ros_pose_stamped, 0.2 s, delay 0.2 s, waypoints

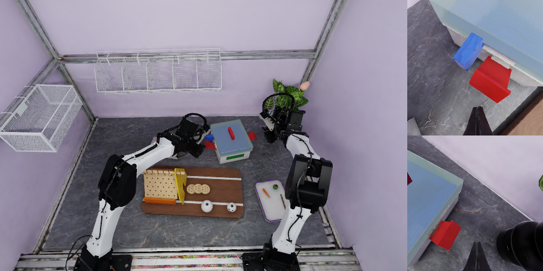R 533 -356 141, 75 35 -56, 57 -78 27, 0. L 468 -54 80, 45 -43 -78, -70 -72 0, 0. Camera -118 -63 881, 64 -1 -77, -2 -100 -1
right_pose: {position: {x: 0.5334, y: -0.3556, z: 0.1410}, orientation: {x: -0.819, y: -0.332, z: -0.467, w: 0.024}}
right_gripper: {position: 0.0000}
left_pose: {position: {x: 0.4681, y: -0.0544, z: 0.0804}, orientation: {x: 0.874, y: -0.356, z: 0.306, w: 0.123}}
left_gripper: {position: 0.0000}

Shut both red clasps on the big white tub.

right_pose: {position: {x: 0.5492, y: -0.3584, z: 0.1247}, orientation: {x: -0.775, y: -0.376, z: -0.508, w: 0.019}}
left_pose: {position: {x: 0.4738, y: -0.0557, z: 0.0651}, orientation: {x: 0.878, y: -0.347, z: 0.310, w: 0.114}}
